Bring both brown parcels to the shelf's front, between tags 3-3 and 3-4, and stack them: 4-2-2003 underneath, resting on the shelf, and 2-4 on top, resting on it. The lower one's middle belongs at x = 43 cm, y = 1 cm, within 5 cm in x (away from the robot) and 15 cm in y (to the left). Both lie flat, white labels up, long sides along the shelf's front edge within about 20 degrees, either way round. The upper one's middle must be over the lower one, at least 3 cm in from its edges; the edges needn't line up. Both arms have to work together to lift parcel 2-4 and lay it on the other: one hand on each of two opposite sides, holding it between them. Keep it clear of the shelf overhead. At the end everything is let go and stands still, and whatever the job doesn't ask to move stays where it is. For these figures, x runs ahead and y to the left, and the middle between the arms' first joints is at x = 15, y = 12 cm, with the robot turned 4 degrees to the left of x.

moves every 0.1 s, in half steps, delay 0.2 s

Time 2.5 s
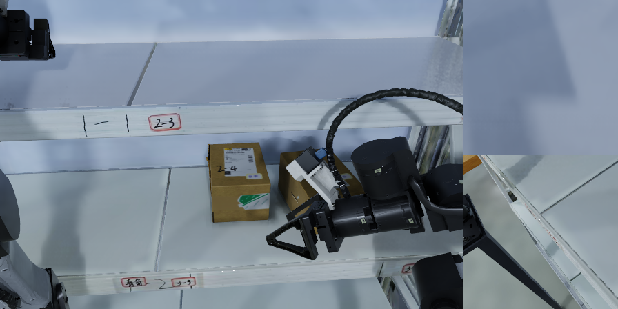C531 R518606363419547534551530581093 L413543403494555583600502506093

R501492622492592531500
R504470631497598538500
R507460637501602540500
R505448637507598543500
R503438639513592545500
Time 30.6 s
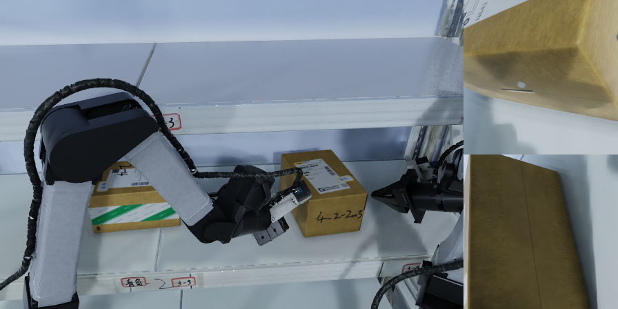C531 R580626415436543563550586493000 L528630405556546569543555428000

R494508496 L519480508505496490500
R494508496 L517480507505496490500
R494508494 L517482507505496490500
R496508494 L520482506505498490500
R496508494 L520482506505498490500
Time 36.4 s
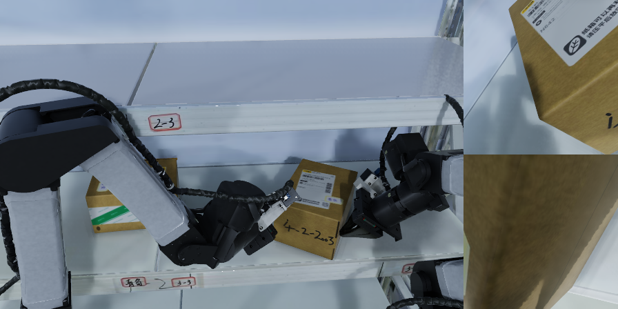C531 R550628385443578526581559500000 L514620396541532585558562448000

R399480560530492506500 L400484502508478501500
R398474578537500509500 L402484502508478501500
R397468588541506511500 L404486501508478501500
R400464599545514516500 L410486499508478501500
R403460607549518518500 L414488499508478501500
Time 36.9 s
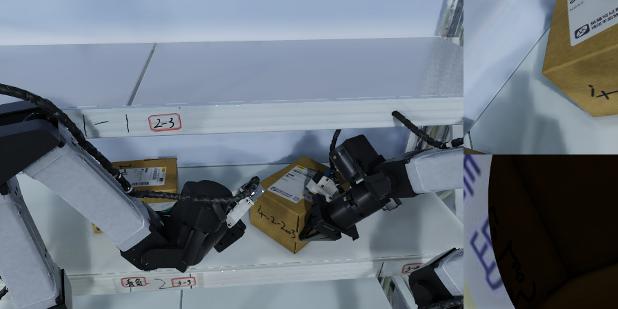C531 R531632388440577522580558518000 L497616396531528591565564458000

R413458612549524518500 L420492500508480503500
R421454614549526520500 L424496498506482502500
R438450602545526519500 L436498499506486504500
R453448591541524519500 L448500500504488504500
R469446570531520516500 L462504501502490506500
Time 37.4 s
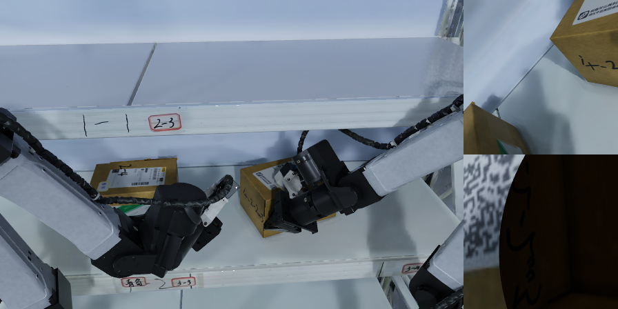C531 R516634400438568538578557526000 L485613395523523595570564468000

R480448555525516514500 L472506500502494506500
R487450543519514512500 L476508500500496506500
R489458537515512509500 L478508498500496506500
R491462533513512509500 L480506500500496506500
R492462531513510509500 L480506500500496506500
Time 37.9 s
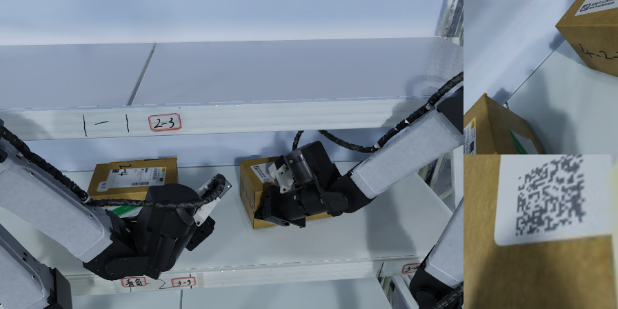C531 R513632404437563546577557527000 L483613395521522595571564470000

R492464531513510507500 L482506499500498506500
R492466529512510507500 L482506499500498506500
R492466529512510507500 L482506501500498506500
R492466529512510507500 L482508499500498506500
R492466529512510507500 L482508499500498506500
R492466529512510507500 L482508499500498506500
R492466529512510507500 L482508499500498506500
R494470526512508507500 L482508501500498506500
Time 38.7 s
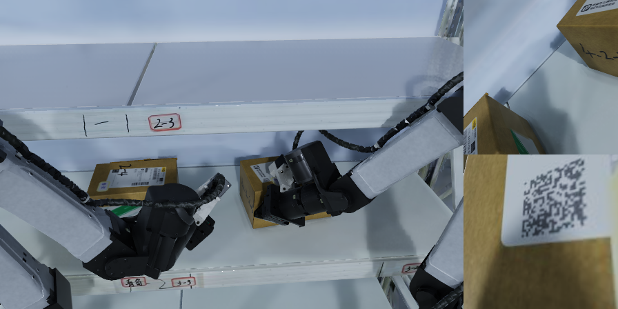C531 R513631405437562547577558527000 L483613395520522596571564471000

R497480518508506505500 L484506501
R499490508 L490504501
R500494504 L492504499
R500496502 L494504500
R500496502 L494504500
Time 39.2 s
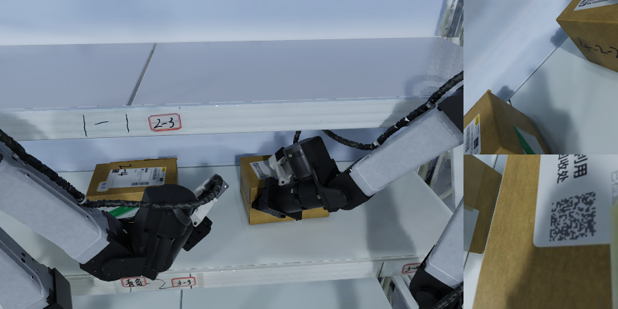C531 R512628408437558552577558527000 L482613395519522596571565471000

R500496502 L494506500
R500496502 L494506500
R500496502 L494506500
R500496502 L494506500
R500496502 L494506500
R500496502 L494504500
R500496502 L494502500
L496502500
hold
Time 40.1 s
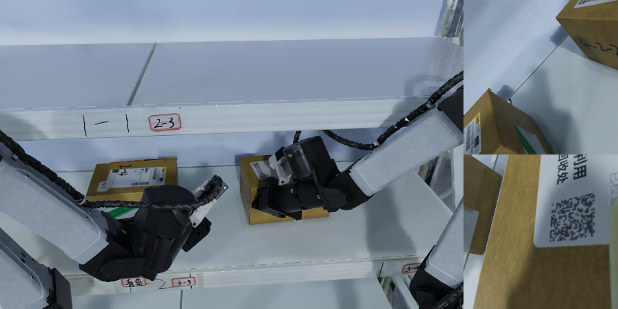C531 R512628408438558552577558527000 L481613395519522596570565471000

L498504500
L498504500
R506492478502496506500 L501506508498496502500
R510486455503492510500 L505510516496494504500
R536468451509498517500 L512512525496492504500
R560464450511502519500 L522508530496492502500
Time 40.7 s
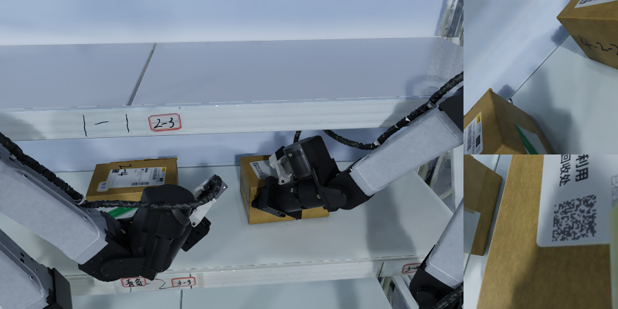C531 R512625408436555554575560528000 L480614396518523596569566471000

R582464476513512519500 L530502530496494498500
R592464499515520517500 L530500530496494496500
R601476518513526513500 L530500530496494494500
R600486524509528509500 L530504528496496496500
R602500528506530504500 L532508527496496496500
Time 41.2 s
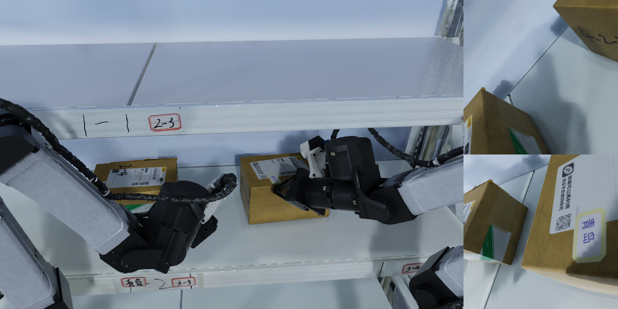C531 R527612405435536567568567530000 L484617401513526596568568473000

R604510530504532502500 L532510527496498496500
R606530528498534498500 L534510527494498496500
R606540526494534494500 L534508529496498494500
R602548524490534493500 L540510529494500494500
R602556524487532491500 L540516529494500496500
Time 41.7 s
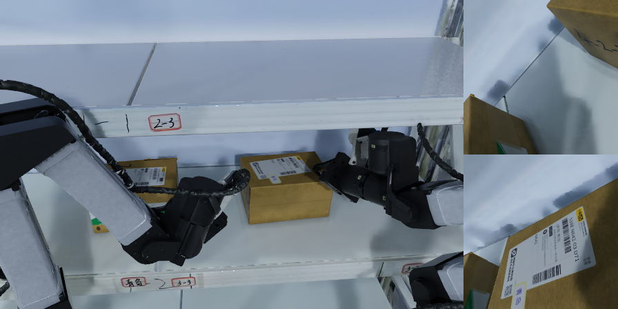C531 R549607415456527586572568515000 L487619406509528596569568474000

R595582517477530490500 L544520533494500496500
R587602515469526490500 L547526536494500496500
R548614508463514491500 L551534538492500495500
R518616505460502493500 L553538538492502495500
R488590503468492496500 L550534534494502494500
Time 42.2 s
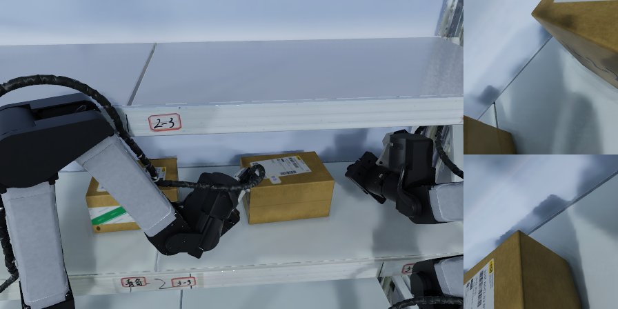C531 R569617422480538590575566489000 L494624412507531595568568473000

R475554508480490500500 L544532529494502494500
R475518510492490501500 L533520519496502494500
R480504504498490502500 L525506512499502492500
R486504497498492502500 L517500507499502492500
R488510493496494502500 L516500505499502492500
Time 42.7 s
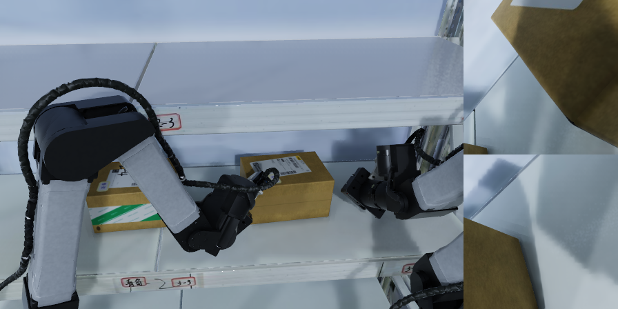C531 R568628424480551584576562480000 L499629416506534594568568471000

R490512493496494502500 L516500505499502492500
R490512493496494502500 L516500505498502494500
R490512493496494502500 L516500505500502494500
R491514491494494502500 L515500507500502494500
R491514491494494502500 L515500507500502494500
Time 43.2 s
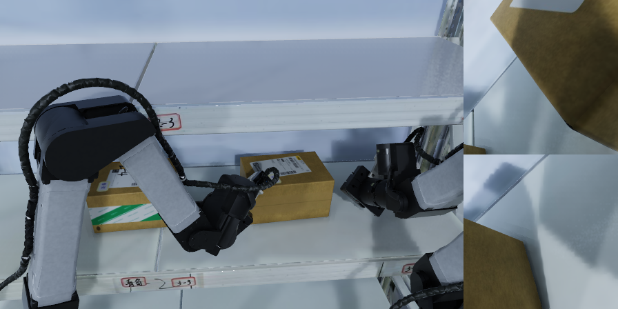C531 R568627424480550584576562481000 L499629416507534594568567471000

R493514491494494500500 L516500505500502494500
R493512491494496500500 L516500505500502494500
R493514491494496500500 L516500505498502494500
R493514491494496500500 L515500507498502494500
R493514491494496500500 L514500505500502494500
R495514492494496500500 L514500505500502494500
R493514491494496500500 L514500505500502494500
R495514492494496500500 L514500505
R495512492494496500500 L514502505
R495514492494496500500 L514502505
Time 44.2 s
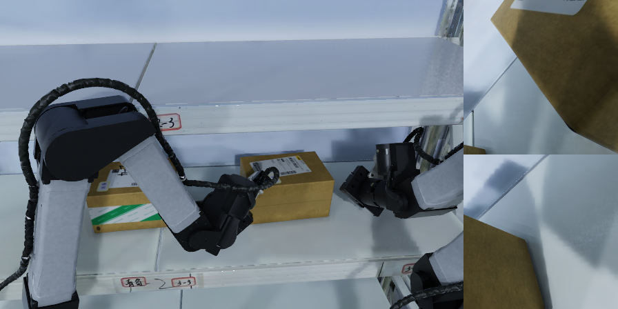C531 R567628424479550584576563482000 L499629416507534594568567471000

R495512492494496500500 L510500505
R495514492494496500500 L508498505
R495514492494496500500 L508498505
R495514492494496500500 L508498503
R495512492494496500500 L508498503
R495514492494496500500 L508498503
R477516492490488501500 L520502506498502496500
R456518493484478501500 L533506509496502496500
R440520491480470502500 L544508507496506494500
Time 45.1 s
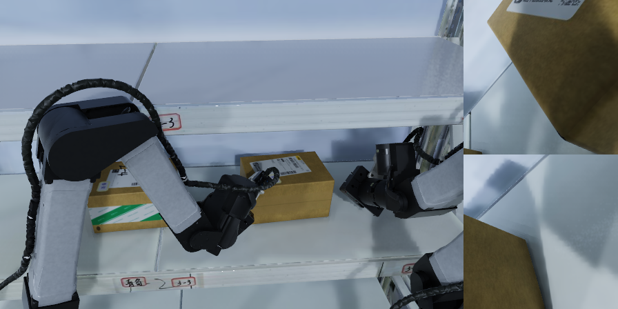C531 R567628424478551584576563482000 L500629417508533594569566471000

R437520487478466504500 L546514502494508496500
R441522481478466504500 L544512495492512493500
R444522476478464504500 L549506492493514491500
R440518467477460508500 L557498486493520487500
R435514461475456512500 L570492481493528483500
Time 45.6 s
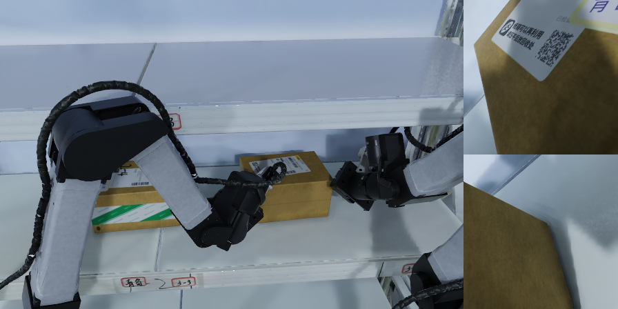C531 R560628426468556576577562487000 L505629419509534594572563470000

R438510445473454516500 L579488468493532481500
R439508433470452520500 L588484457492538477500
R448506418470456520500 L589484443492540477500
R455506408470458520500 L592484429490544479500
R462504399470462520500 L589484415490546479500
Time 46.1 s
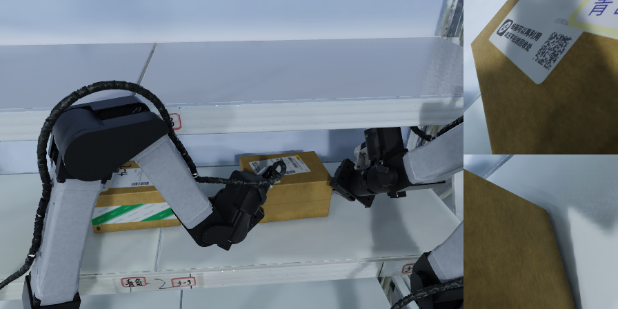C531 R559629424463564568579560486000 L506629419511534593573561469000

R464504395470464522500 L587482408489546481500
R466502389468466522500 L586480404490546479500
R469504383466468523500 L584476404490546477500
R469508383466472523500 L579474406490544477500
R469512383468474524500 L575472410490542477500
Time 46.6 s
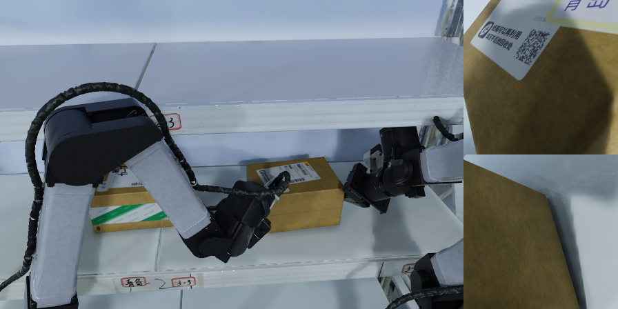C531 R563627413460570559579559484000 L512631407523538590570558458000

R468514393470476524500 L570470419492538477500
R466518399470478524500 L568470427492536477500
R460522415472478522500 L560468444494530477500
R455522428476478522500 L556468456496526480500
R454520440480478525500 L553466464496524480500
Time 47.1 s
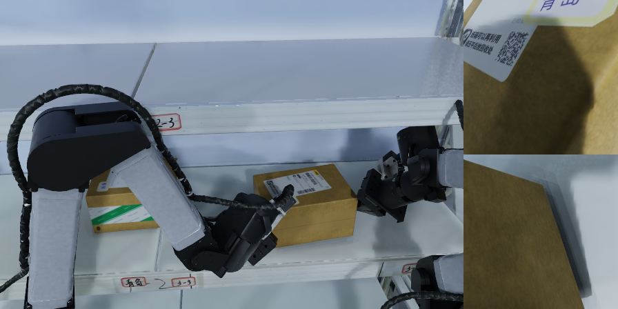C531 R566626403459574553579558480000 L515631398533540586566555449000

R454518444480478525500 L553466466496524480500
R454516446482480525500 L553466466496524480500
R454516450482480525500 L551466466496524480500
R454514450484480525500 L551466466496524480500
R454514452484480525500 L551466466496524480500
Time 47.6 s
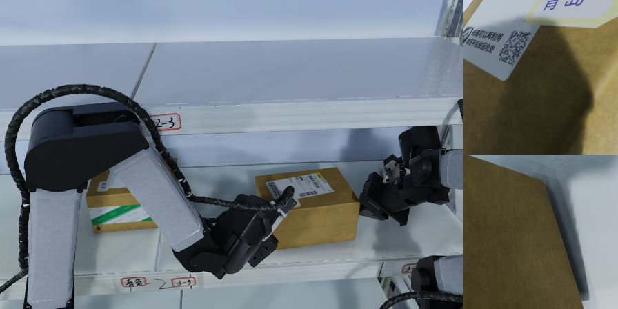C531 R566627402459575552579557479000 L516631397533541585566555448000

R454514452484480525500 L551466466498524480500
R454512452484480525500 L553466466498524480500
R454512452484480525500 L551466468498522480500
R459516455491482515500 L542474473495520482500
R467520457496486506500 L532480478493518483500
R475522462502490496500 L519486481491516485500
R484522471507494488500 L509490487489514487500
R498516480511500485500 L501488488489514487500
R511512487515506481500 L493486487489512487500
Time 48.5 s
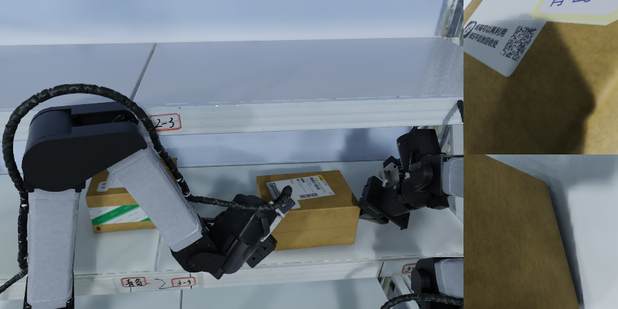C531 R566628400463576554583553483000 L515632397534542584566553447000

R527502494520512477500 L483478485489512485500
R540496497524518474500 L473472486491510485500
R548488502526522472500 L456466493493504483500
R552486504527524468500 L444464500495502486500
R545476510528524470500 L431464509495496486500
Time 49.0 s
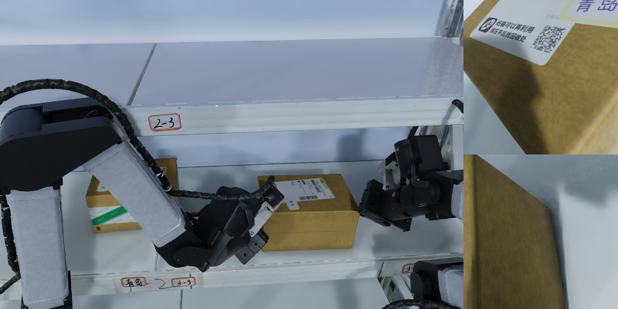C531 R569624400476568569589544488000 L511628396542543580567545441000

R539472513528524472500 L423462516497494488500
R523468514530520476500 L414464519499490488500
R511466515530516478500 L408470521499488490500
R491474515527510482500 L402474521501486490500
R479480514525508486500 L400474520503486490500
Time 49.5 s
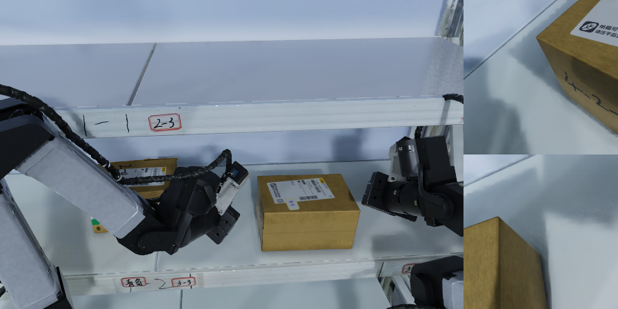C531 R571613402490552585594533491000 L495618401540537584577537447000

R461490511521502488500 L396476518503484492500
R449496510517500489500 L394476518505482492500
R435502507513496491500 L390482518504480494500
R425502506511494493500 L388492515502480494500
R411500503510494495500 L385500511500478496500
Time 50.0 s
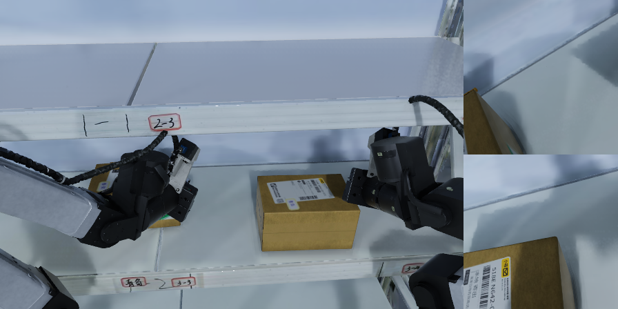C531 R558609404486542590596526503000 L472609409527528592589530465000

R402492502510492497500 L385504509500478498500
R391480506512494501500 L385510503498476498500
R387470509514496505500 L388516501496476498500
R387474511513498507500 L396520498494476498500
R389478509512500507500 L402522496492478497500
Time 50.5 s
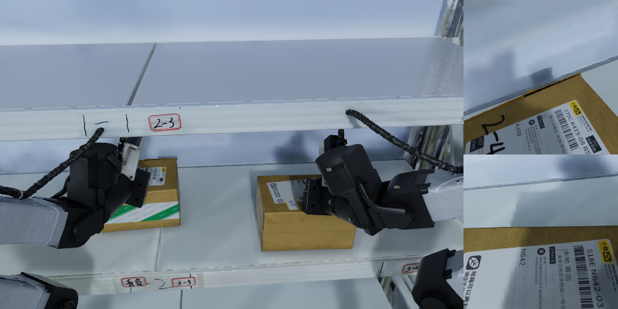C531 R535613402477543587597517517000 L445606413506523597596525488000

R393486514512502507500 L412526493490480495500
R394492516510504505500 L417530490488482495500
R400504518510506505500 L427536486485486493500
R404512521508506503500 L431540485485486491500
R408522523508508503500 L441550485481490488500
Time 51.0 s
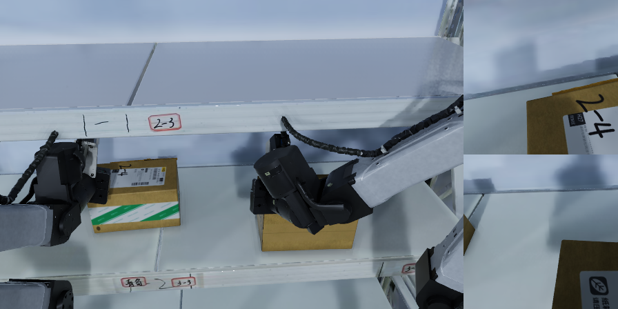C531 R510612404473539588596517522000 L422608413485527595597522509000

R412530527506508502500 L449556486479492486500
R411542531508510503500 L463570487473496480500
R413552533508510501500 L475574490474500476500
R425556532510512501500 L498566502476506472500
R438554529510514499500 L513556511478512468500
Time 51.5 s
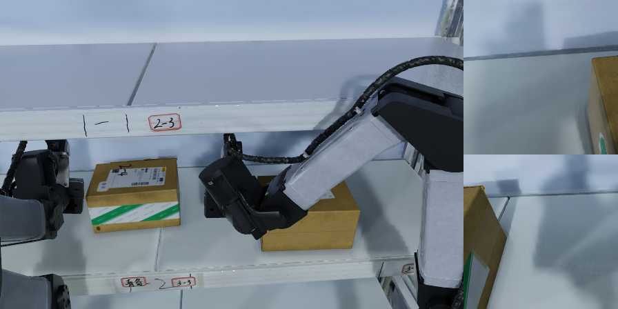C531 R489620410474536590596517521000 L408619410478542588597516517000

R460540523512514499500 L528534522484518471500
R473530518512514499500 L532520527490518473500
R493518510508512499500 L529508518495514482500
R502510504506510496500 L521502510499510488500
R510508501502506494500 L514498503501506492500
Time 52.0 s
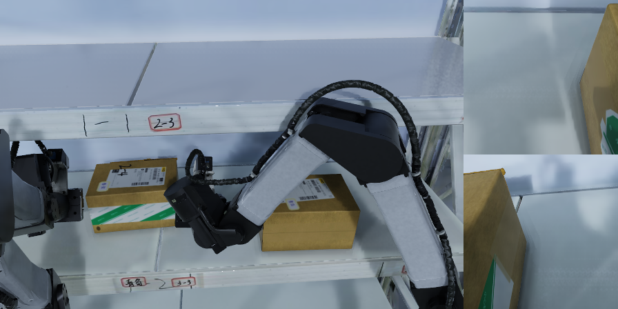C531 R478628415479531593597518516000 L410628413490555583599502511000

R510510501502506494500 L512496503500506494500
R510514499500504494500 L510496503500504496500
R510514499500504494500 L508496503
R508514499500504494500 L506496502
R510514499500504494500 L506496502
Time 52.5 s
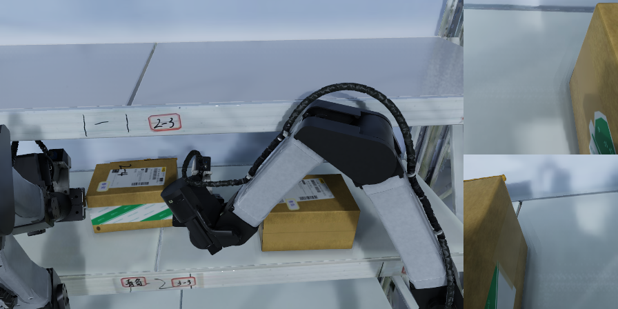C531 R478627415480529593597518515000 L411628413493555583600499509000

R510514499500504494500 L506496502
R510516499500504494500 L506496502
R508514499501504492500 L506496502
R510516499501504492500 L506498502
R510516499501504492500 L504498500
R510518497501504492500
R510518497501504492500
R510518497501502492500
R510518497499502492500
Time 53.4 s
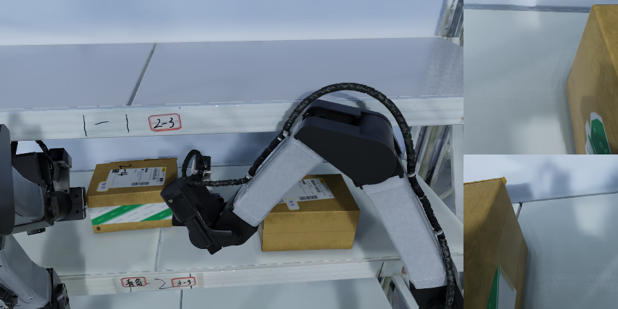C531 R478626415480529594597519515000 L412628414494555583600498508000

R510518497499502492500
R510520497499502492500
R510520497499502492500
R510520497499502492500
R510520497499502492500
R510520497499502492500
R510520497499502492500
R510518497499502492500
R508514499499502492500
R508510499
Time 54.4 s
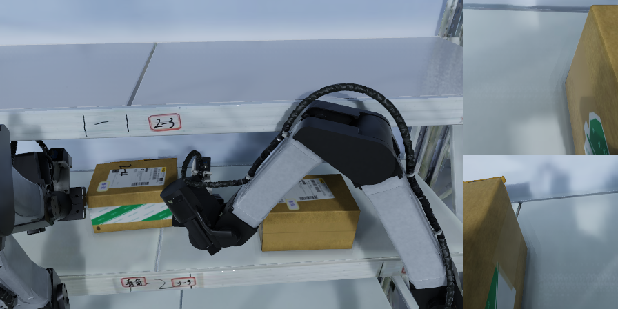C531 R478627415481529594597518515000 L412628414494555583600498508000

R506506498
R504504498
R504504498
R504504498
R504504500
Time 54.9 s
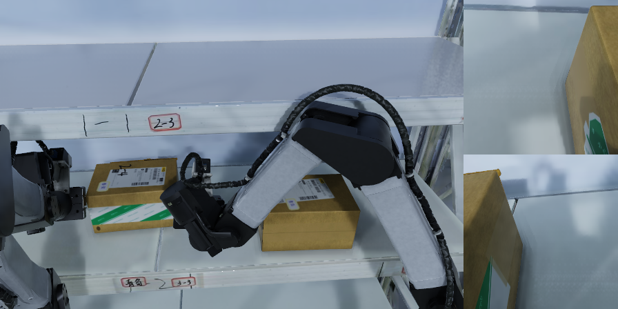C531 R479628415482530594598516514000 L412628414494555583600498508000

R487506509502502500500 L520504496496510494500
R471510518504502502500 L541508491493518487500
R452508518506500506500 L555510488491526483500
R446498518505496510500 L565512487490530479500
R445486506505490514500 L565512489490532477500
R442478496503486516500 L565510491490534477500
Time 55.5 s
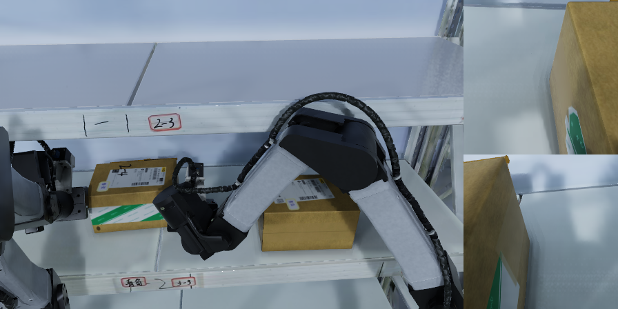C531 R474631416482529594598516514000 L416628413503556582600493502000

R442476477499478516500 L559506489490532475500
R435472463496472520500 L559508485488534473500
R442472441496468520500 L559512464486534469500
R448470420496464520500 L560514446485534467500
R459470405494464520500 L564516429485530467500
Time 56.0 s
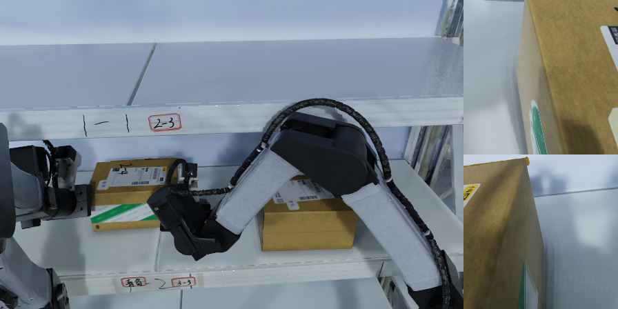C531 R470631416480527594597518516000 L420627413517559579598483492000

R466462399494464520500 L564512421487528467500
R467452413494466522500 L564514425486526469500
R467448427494470526500 L562526427484524469500
R467446453494478526500 L559532442484522473500
R464446469494482528500 L556530456488520475500
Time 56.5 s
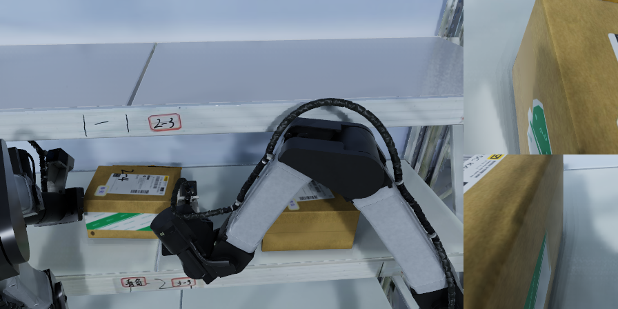C531 R471634401469530590595515528000 L422626404526559576596474487000

R462446479496484528500 L553526466490518479500
R461446481496484526500 L550524470492518479500
R461446481496484526500 L550524470492518479500
R462446479496484526500 L550524470492518479500
R461446481496484526500 L550524470492518479500
R461446481496484526500 L550524470492518479500
R461446481496484526500 L550522470492518479500
R461446481496484526500 L550522470492518479500
R461446481496484526500 L548520474492518479500
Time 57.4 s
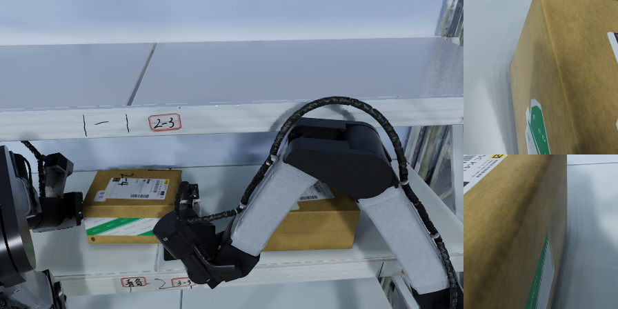C531 R472634400468531590595516529000 L423627402527560575595473487000

R459446481496484526500 L548516476492518479500
R459446481496484526500 L548516476492516479500
R477454490496488522500 L532518478491512481500
R496462500499492518500 L517518481491506485500
R513460513499496516500 L497512492493502487500
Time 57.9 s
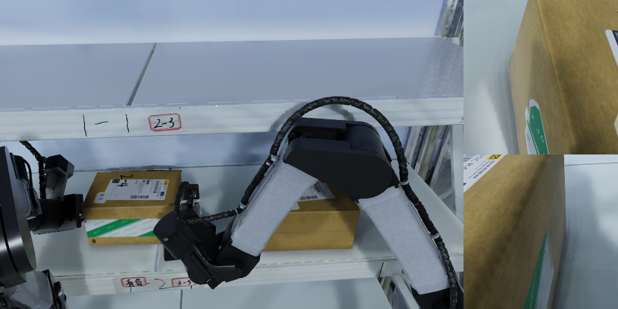C531 R472634400468531590595516528000 L423627402528561575595472487000

R528456528499498514500 L476504504496496494500
R529448546497498516500 L462490525502496494500
R533444563499498516500 L448476544506496498500
R519452562499496514500 L458476555508502501500
R506462553499492512500 L469480558510506503500
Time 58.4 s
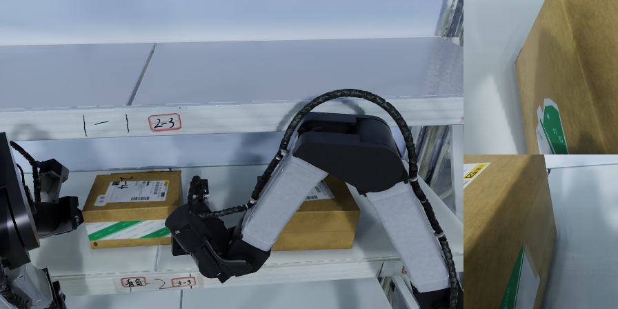C531 R477631404467531589594520528000 L419629402531562573593465490000

R494470528499492510500 L483488539508506503500
R491472513499492508500 L488492525508504505500
R490472505501492508500 L491492515508502505500
R492470505501494508500 L493492513506500504500
R494470506501496508500 L493494512506500504500
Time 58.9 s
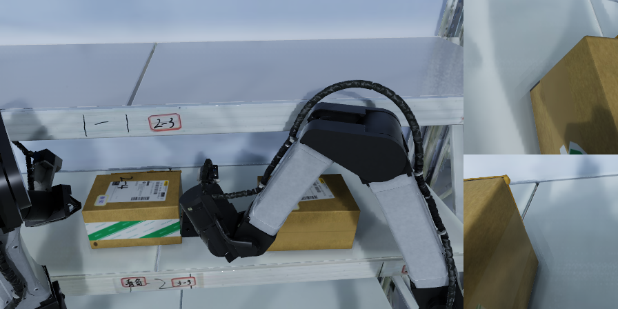C531 R479630410466532589593522528000 L416627408533560573592464488000

R494470506501496508500 L491496509504500504500
R496470506501496508500 L491496509
R496470506501496508500 L493496510
R496470506503496508500 L493496510
R496470506503498508500 L493496510
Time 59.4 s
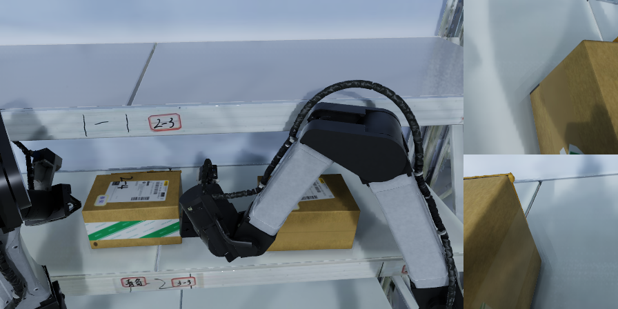C531 R478630410465532588593523529000 L416627408533559574593464488000

R496470506503498508500 L491496509
R498472506502498506500 L491496509
R498472506502498506500 L491496509
R498472506502498506500 L493496510
R498472506502498506500 L493496510
R498472506502498506500 L493496510
R498474506502498506500 L493498510
R498478504 L491498509
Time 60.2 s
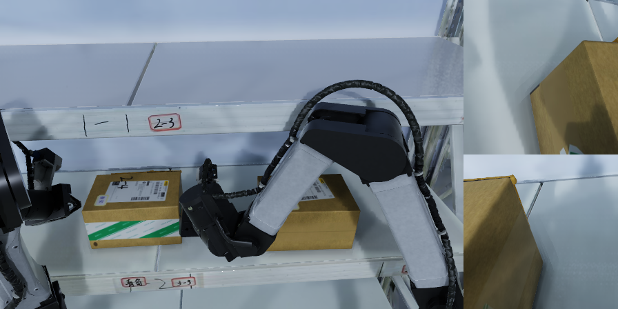C531 R478629410464531588593524529000 L416627408533559574593464488000

R500490504 L493498508
L494498506
L496498506
L496498506
L496498506
L496498506
L496498506
L496498504
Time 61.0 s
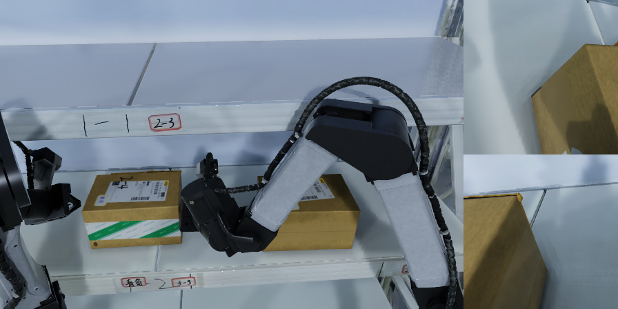C531 R478627411463530588592525530000 L416626409532559574593465487000

L496500504
L496500502
R494500502500500504500 L508502503501498492500
R488502505500502506500 L520502504501496482500
R482502505499500510500 L530504500502494470500
R474506504497500514500 L540510495501494462500
R468510500495496516500 L545514489497496458500
